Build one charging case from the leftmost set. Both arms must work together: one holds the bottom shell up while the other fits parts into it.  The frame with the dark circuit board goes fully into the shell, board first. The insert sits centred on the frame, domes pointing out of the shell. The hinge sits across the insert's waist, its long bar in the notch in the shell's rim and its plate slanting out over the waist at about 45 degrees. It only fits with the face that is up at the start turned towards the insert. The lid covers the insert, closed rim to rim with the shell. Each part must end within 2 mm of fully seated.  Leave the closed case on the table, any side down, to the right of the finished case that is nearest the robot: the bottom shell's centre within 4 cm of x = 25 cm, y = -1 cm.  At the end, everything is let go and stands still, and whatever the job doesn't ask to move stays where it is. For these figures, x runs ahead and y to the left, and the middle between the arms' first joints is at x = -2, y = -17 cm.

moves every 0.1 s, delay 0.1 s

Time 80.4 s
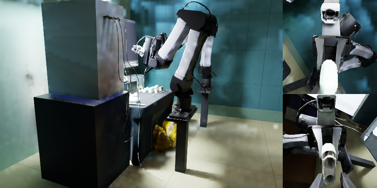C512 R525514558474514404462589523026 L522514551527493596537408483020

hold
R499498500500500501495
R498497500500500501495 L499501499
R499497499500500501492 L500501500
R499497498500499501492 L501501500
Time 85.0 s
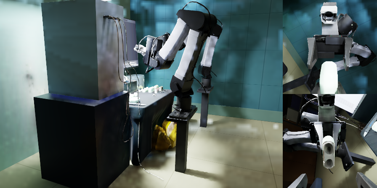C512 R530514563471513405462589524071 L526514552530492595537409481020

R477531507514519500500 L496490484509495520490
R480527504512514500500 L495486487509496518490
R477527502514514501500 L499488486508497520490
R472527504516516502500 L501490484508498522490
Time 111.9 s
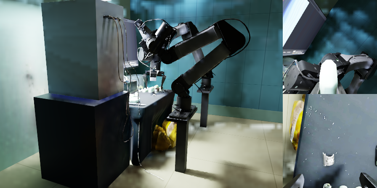C512 R520561556494600494401495512080 L513492526494478597578438491020

R504512505505499497500
R502512504504499497500
R501510505503499498500
R501508506503500498500
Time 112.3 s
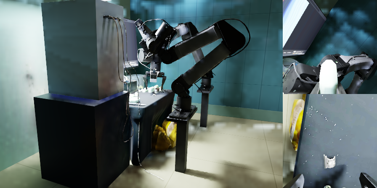C512 R520563556495600495401495511080 L513492526494478597578438491020

R502507506503500498500
R502507507503500498500
R503507507503500497500
R503507507503500497500
R503507507503500497500
R503507507503500497500
R503507507503500497500
R503506506503500498500
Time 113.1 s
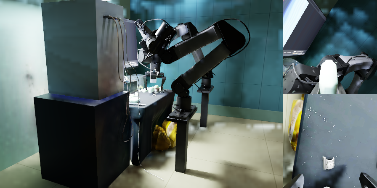C512 R520563556495600495401495511080 L513492526494478597578438491020

R503504506503500498500
R503502505
R503502505
R503501504
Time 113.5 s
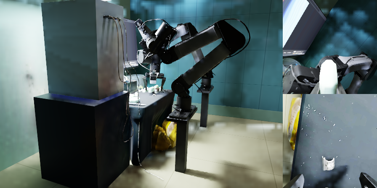C512 R520564556495600496401495510080 L513492526494478597578438491020

R503501504
R503501504
R504501505
R504501505
R504501505
R504501505
R504501505
R504507503502500497495
R504512501502500497495
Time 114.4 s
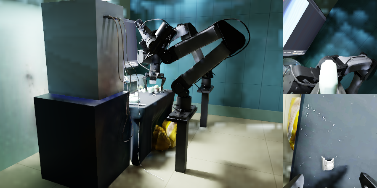C512 R520564556495600497401495510079 L513492526494478597578438491020

R503514500502500497494
R502511500502500497494
R501509499501500498494
R501508499501500498494
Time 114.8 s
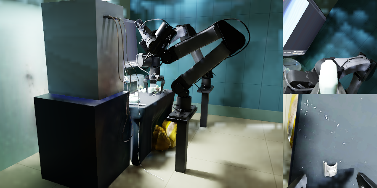C512 R521568557498600499401498510071 L513492526494478597578438491020

R502508500501500498494
R502508500501500498494
R502507500501500498494
R502505499501500499494
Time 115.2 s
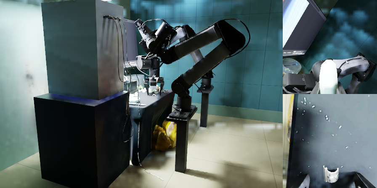C512 R521570557500600500401500510063 L513492526494478597578438491020

R502503499500500499494
R502503500500500499494
R502503499500500499494
R502503499500500499494
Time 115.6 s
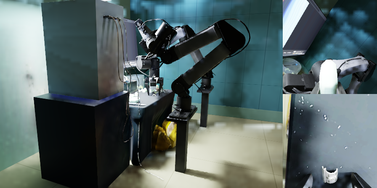C512 R521571557500600501401500510054 L513492526494478597578438491020

R503503499500500499494
R503503499500500499494
R503503499500500499494
R503503499500500499494
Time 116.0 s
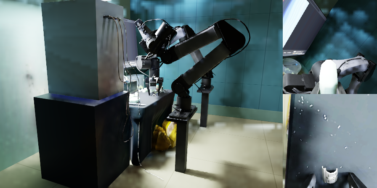C512 R521571557500600501401499510046 L513492526494478597578438491020

R503503499500500499494
R503503499500500499494
R503503499500500499494
R503503499500500499495
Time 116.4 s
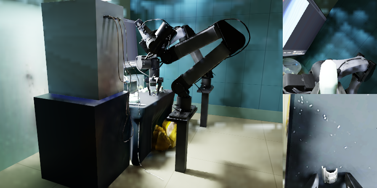C512 R520571557499600501401499510037 L513492526494478597578438491020

R503503499
R503503499
R503503499
R503503499
R502503500500500499495
R500503500500500500495
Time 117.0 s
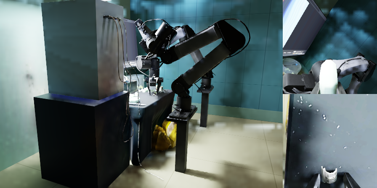C512 R520571557499600501401499510034 L513492526494478597578438491020

R501503500500500499495
R501504501501500499495
R501504501501500499495
R501504501501500499495
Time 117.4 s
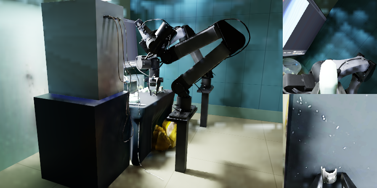C512 R520571557499600501400499510027 L513492526494478597578438491020

R499501500500500500495
R497497499499500501495
R498497499499500501495
R498497499499500501495
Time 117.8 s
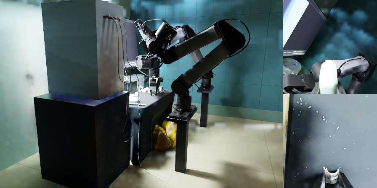C512 R520571557499600501400498510020 L513492526494478597578438491020

R498497499499500501495
R498497500499501501495
R498497499499501501495
R498497500499500501495
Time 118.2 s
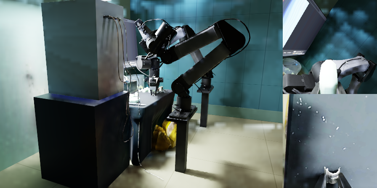C512 R520571557498600501400498510018 L513492526494478597578438491020

R498497500499500501508
R498497499
R498497499
R498497500
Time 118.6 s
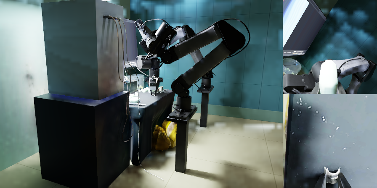C512 R520571557498600501400498510018 L513492526494478597578438491020

R498497499
R498497500
R498497500
R498497499
R498497499
R499486502498501502500
R501475504497501504500
R499461507495502507500
R496447509493503511500
R491448506492503511500
R490443500488506513500
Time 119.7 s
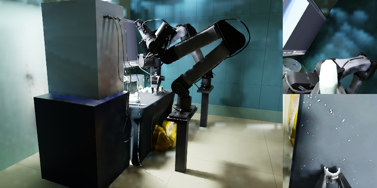C512 R522566558497600500401497510018 L513492526494478597578438491020

R491444498484510512500
R492448500483516510500
R490449502481522510500
R490453503481525509500
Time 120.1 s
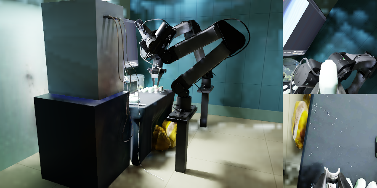C512 R523556557491599491402493517018 L513492526494478597578438491020

R491456503480526508500
R491455502480527508500
R490454502479527508500
R489453502479527508500
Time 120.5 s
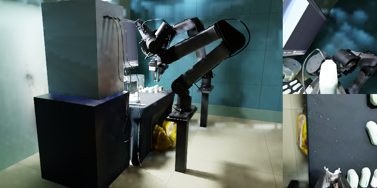C512 R524549559486597481409495542018 L513492526494478597578438491020

R489452502478527508500
R489452502478527508500
R490451502477527507500
R490451502477526507500 L501511504499502495490
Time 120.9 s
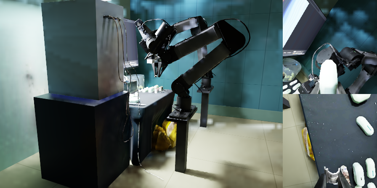C512 R525543560480594472422502563018 L513492526494478597578438491020

R489450502477526507500 L502523509498504490490
R490450503477525506500 L505531517496508485490
R490449503476525506500 L508539523494512482490
R491449504475524506500 L510537526494513483490
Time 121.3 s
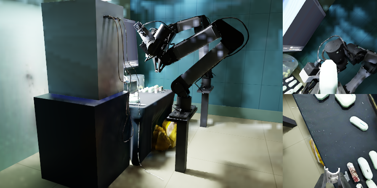C512 R525536561475589463439514578018 L515496530500480598572432486020

R491448504475524506500 L512534526495513485490
R491447503475523505500 L513527526495513488490
R491446503475523505500 L513520525495514490490
R492447504474522505500 L514518522495514491490
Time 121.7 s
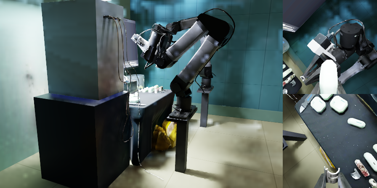C512 R526529561469584456455528585018 L517506539512486598557420482020

R493447505474522504500 L515515520495514493490
R493446505474521504500 L510506517498510496490
R493444505474520504500 L505499515500505498490
R494445505474519504500 L503493512502502500490
